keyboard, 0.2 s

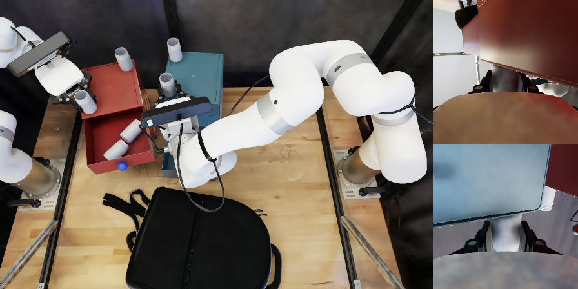R -146 685 512, -29 -4 96, -96 0 -29, 40. L -387 699 471, 72 20 -67, 68 0 73, 40. Camera 946, -1 90 43, 100 1 0

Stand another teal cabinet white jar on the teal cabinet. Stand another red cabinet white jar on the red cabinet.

R> z18 L> z18
